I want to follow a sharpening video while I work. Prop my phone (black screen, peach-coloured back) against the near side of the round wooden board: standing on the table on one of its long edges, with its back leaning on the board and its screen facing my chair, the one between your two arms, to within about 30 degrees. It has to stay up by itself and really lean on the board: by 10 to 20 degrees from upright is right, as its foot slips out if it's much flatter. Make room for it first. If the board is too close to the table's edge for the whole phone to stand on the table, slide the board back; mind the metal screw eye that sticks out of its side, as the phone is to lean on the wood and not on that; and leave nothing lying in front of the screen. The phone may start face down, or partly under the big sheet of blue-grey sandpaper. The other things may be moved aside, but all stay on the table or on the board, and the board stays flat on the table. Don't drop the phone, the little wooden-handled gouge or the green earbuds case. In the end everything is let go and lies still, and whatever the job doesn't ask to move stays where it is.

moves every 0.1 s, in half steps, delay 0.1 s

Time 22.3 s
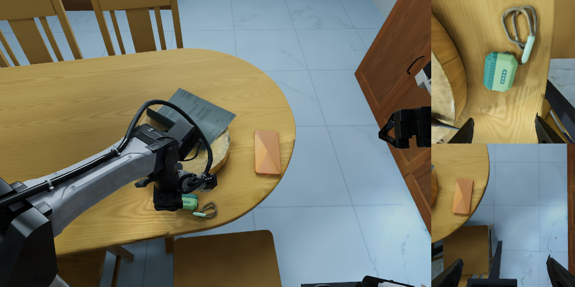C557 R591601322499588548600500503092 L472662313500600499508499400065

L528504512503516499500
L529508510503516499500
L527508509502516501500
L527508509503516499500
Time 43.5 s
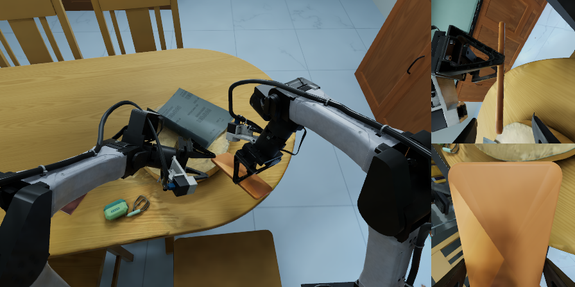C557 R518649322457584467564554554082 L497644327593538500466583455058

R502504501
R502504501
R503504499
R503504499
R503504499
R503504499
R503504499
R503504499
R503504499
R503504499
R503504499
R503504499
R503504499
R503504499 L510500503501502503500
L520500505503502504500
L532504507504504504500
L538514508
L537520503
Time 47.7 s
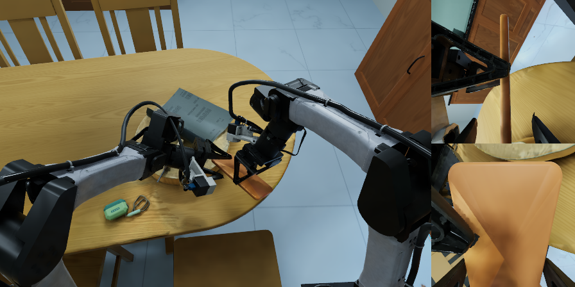C557 R519650322458584466565554554082 L507648329592540499463582457036

L500500500500500500464
L501500498500500500481
L500498500501500498490
L500498500498500499490
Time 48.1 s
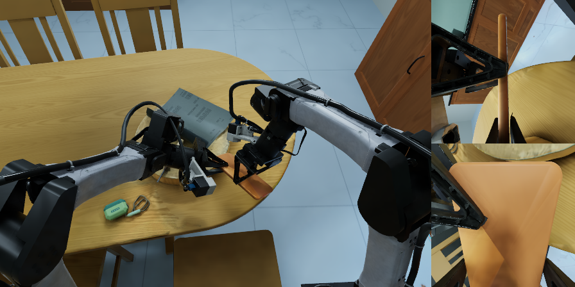C557 R519649322457584466565554554082 L507648329591541499463582457010

L501498498498500499490
R498500499500500500514
R500500500500500500511
R500500500500500500510
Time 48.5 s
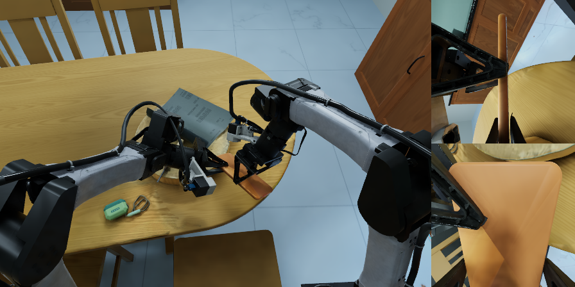C557 R519649322457584466565554554091 L507648329591541499463582456010

L501496498
L502494496
L502494496
R513480509 L502494496
R527460518503502499500 L502494496
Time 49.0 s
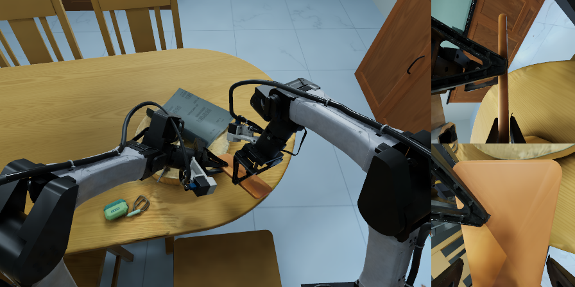C557 R519649321458584466565554553091 L507649329591541500463581456010

R542444532512506499500 L497492492496498500490
R556440546519512498500 L493492492490490502490
R559444543521512497500 L491490491487488503490
R567442540525514495500 L487484487481482506490
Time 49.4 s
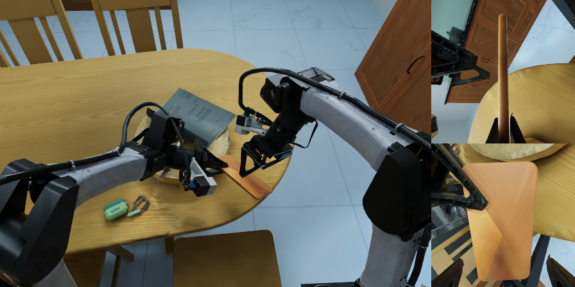C557 R525642325456585471568552551092 L507650328591542499463579450010

R573444537526516493500 L485470486481478506490
R575448533525516490500 L483464485481476506490
R575450529525516490500 L480464481474472507490
R577454525524518487500 L477470479468468511490
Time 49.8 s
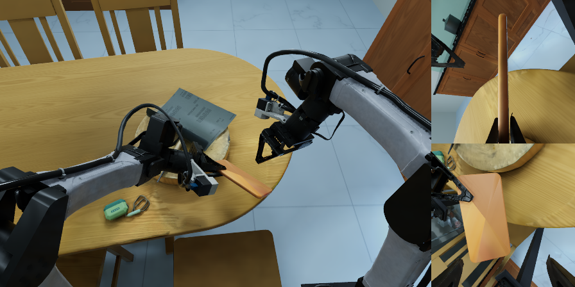C557 R535634330456589485574545550092 L505648325589545502466571438010

R556468517516512490500 L472474479462464513490
R538484510509508491500 L472476484464462513490
R520498505504502493500 L469482491464462513490
R515500505501502494500 L467490495462462513490
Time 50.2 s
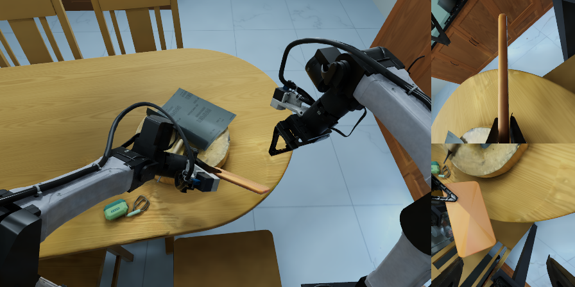C557 R540630331457590493577540550092 L502646322585552506473553420010

R513500504 L465496498463462511490
R513498504 L462496501465460512490
R513498506 L459496502465460512490
R508498506 L458496504465460512490
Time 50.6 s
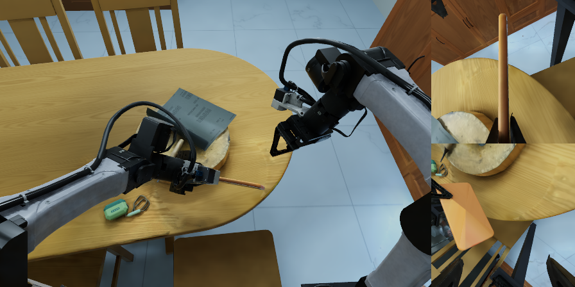C557 R542630331459591493578539549092 L498648320580560507484532407010

R504498504 L457496505467460513490
L456494512467458513491
L454492520470458512490
L454492529472458511490
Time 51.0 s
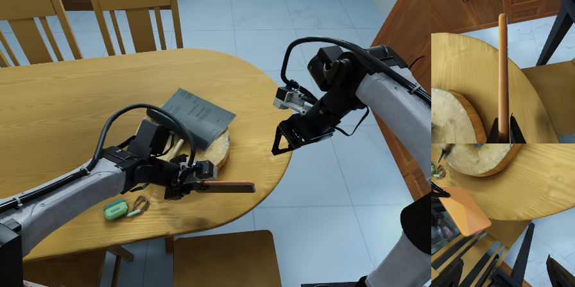C557 R542630332460591494578538549092 L493653317573568504499508400010

L454494538475460510490
L455502540475462510490
L465504534482470509490
L468512529482474509490
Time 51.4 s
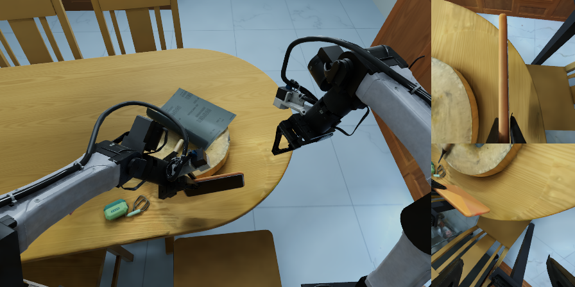C557 R542630332460591494578538549092 L488653319569572506514494401010

L470512525482476509490
L470510530485478508490
L472508529487480507490
L479502525493486505490
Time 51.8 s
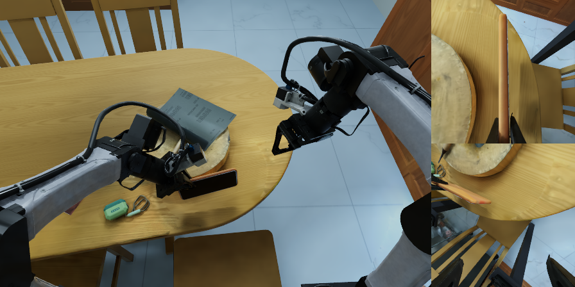C557 R542630332460591494578538549092 L485657321565575504525483405010

L479502523493486505490
L478502522493486505490
L475504523492484507490
L475506523492484507490
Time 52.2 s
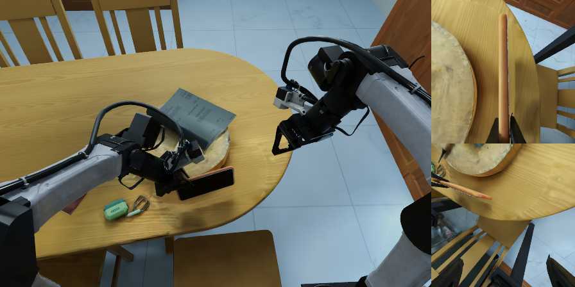C557 R542630332460591494578538549092 L483658321564577502530478407010

L479502523496488504490
L483498521500492504490
L484494519503494504490
L487494518503496504490
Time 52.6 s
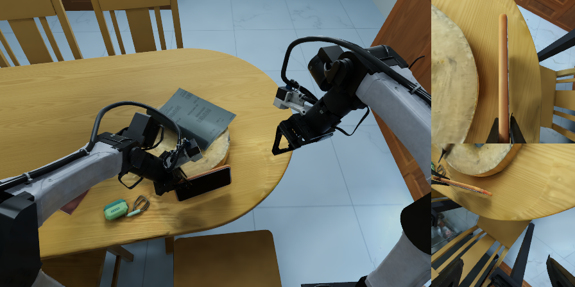C557 R542630332460591494578538549092 L482659322563578502533475409010

L487494518
L487494518
L488496514
L492498507
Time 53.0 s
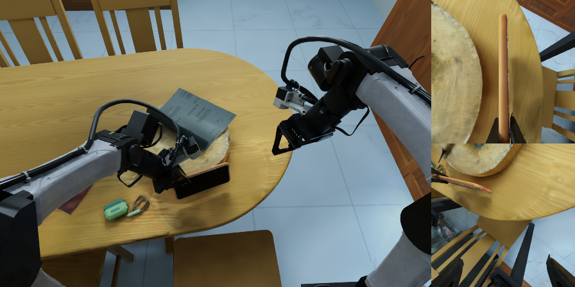C557 R542630332460591494578538549092 L481658324562578504535476410010

L496500503
hold
hold
hold
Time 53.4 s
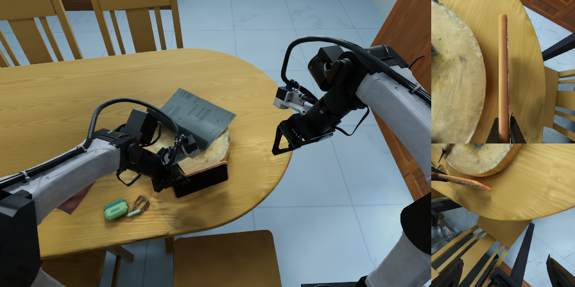C557 R542630332460591494578538549092 L480658324562579504536476410010

hold
L497502510
L495504520
L494508530499502502490
L494510530
L496508525501502503490
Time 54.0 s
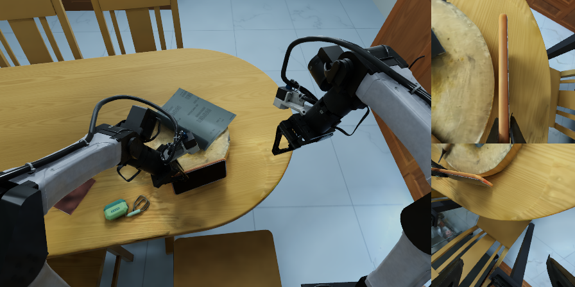C557 R542630332460591494578538549092 L479660329561579503536476410010

L497510514
L499512511
L499512511
L498514508
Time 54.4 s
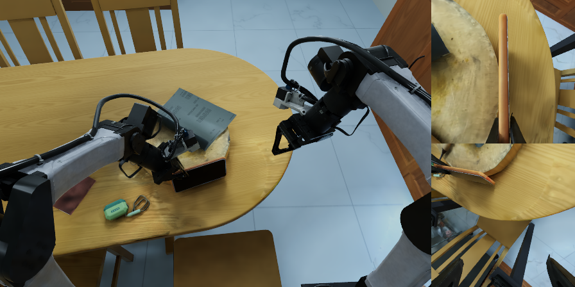C557 R542630332460591494578538549092 L479661329561579501535474410010

L498514508
L497516505
L498522504
L497526501
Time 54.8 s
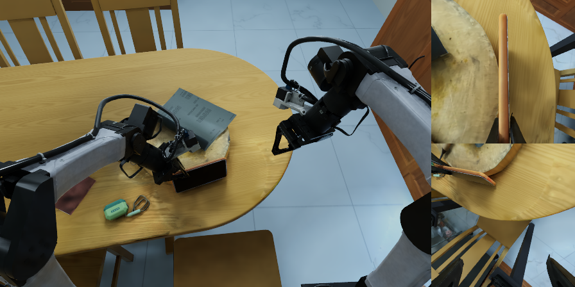C557 R542630332460591494578538549092 L480662330562579501535474410010

L496524500502498505490
L494524499501498507490
L493522501501498507490
L493522501503498508490
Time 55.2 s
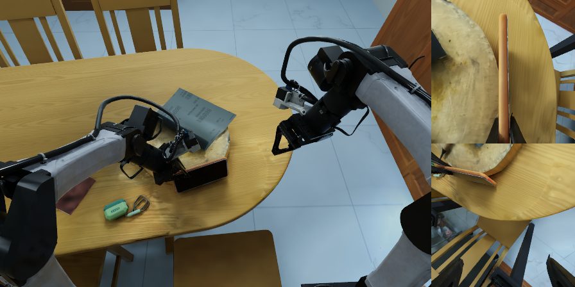C557 R542630332460591494578538549092 L480662330563578501534474410010

L493522501503498508490
L493522501503498508490
L491520500501498507490
L491516500501498507490
L491514500499498506490
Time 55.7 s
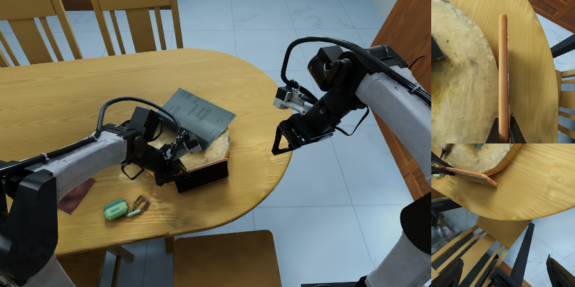C557 R542630332460591494578538549092 L481663330563578502534475409010

L491510500499498506490
L493508501
L493508501
L493508501
L493508501
L496504500
L500500500
L500500500500498504523
L500500500500498504523
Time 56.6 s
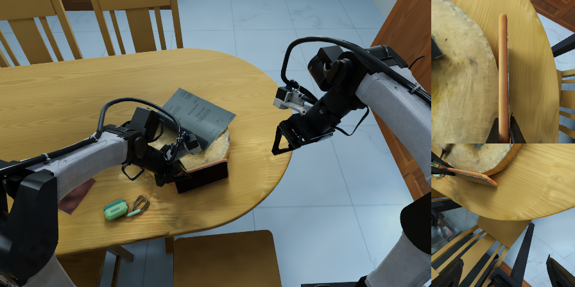C557 R542630332460591493578538549092 L480664330561579503535477409015

L504498497499498502516
L516488490496502491500
L517488488494504490500
L517488488494504490500
L512474490496504489500
L504460491496504489500
L495434493496502489500
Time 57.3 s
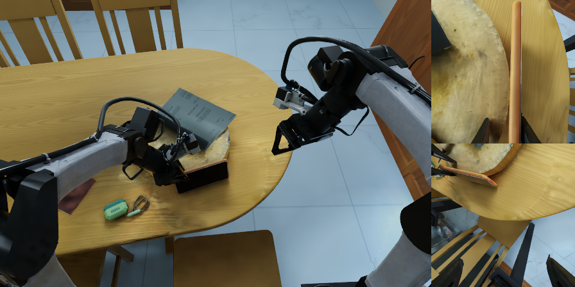C557 R542630332460591493578538549092 L478665331556583504538479410031

L487410498497504487500
L493390505504506484500
L500380509511508479500
L512400504513508479500
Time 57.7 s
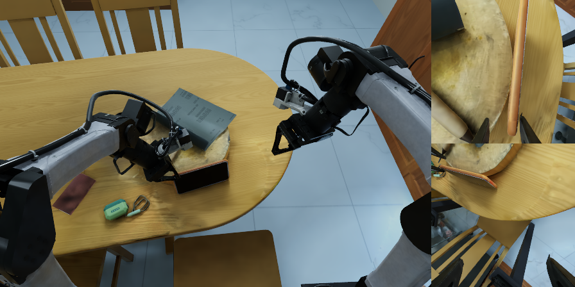C557 R542630332460591493578538549092 L471659331552585501541475412031

L521420499511510479500
L528436494508510479500
L527444491506508479500
L527446491506508479500
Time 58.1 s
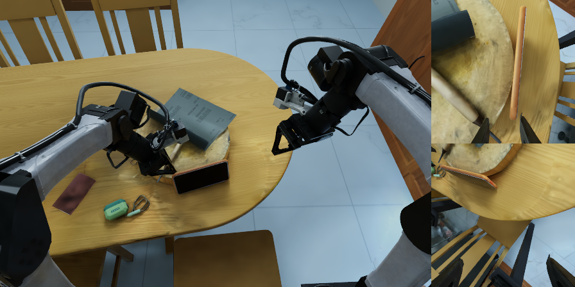C557 R542630332460591493578538549092 L470655332552585502540478411031

L528446489506508479500
L527448491504508478500
L526458493503506481500
L521476495501504485500
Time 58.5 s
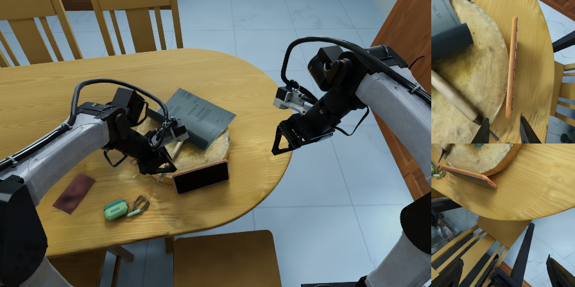C557 R542630332460591493578538549092 L472651332556583504538479410031

L513490493498502490500
L508496493496502494500
L504500496
L502502496
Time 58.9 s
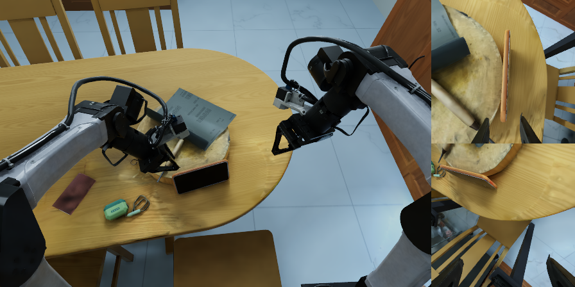C557 R542630332460591493578538549092 L474648331560580503535476409031

hold
hold
L498504499
L498504499
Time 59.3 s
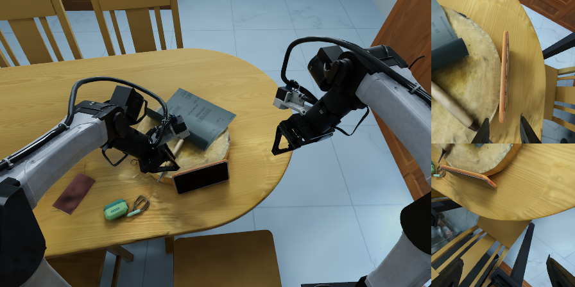C557 R542630332460591493578538549092 L474648331561579503535476409031

hold
hold
hold
hold
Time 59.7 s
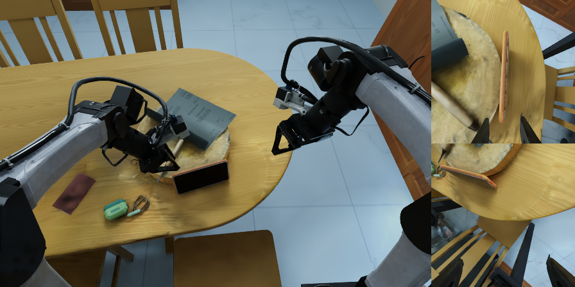C557 R542630332460591493578538549092 L474648331561579503535476409031

hold
hold
hold
hold
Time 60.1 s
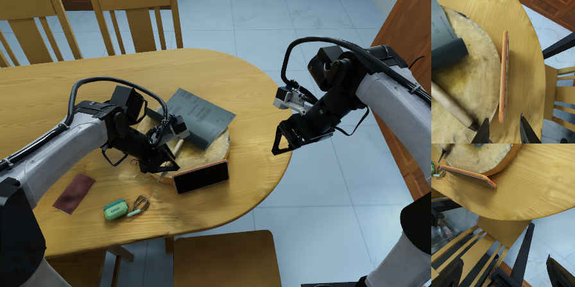C557 R542630332460591493578538549092 L474648331561579503535476409031

hold
hold
hold
hold
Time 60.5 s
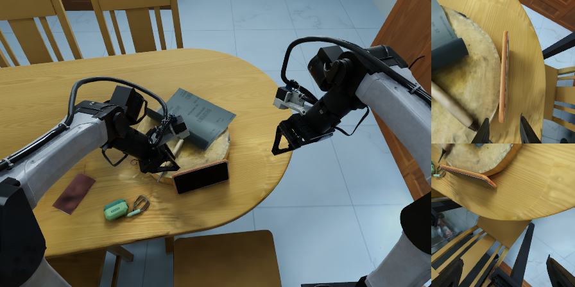C557 R542630332460591493578538549092 L474648331561579503535476409031

done
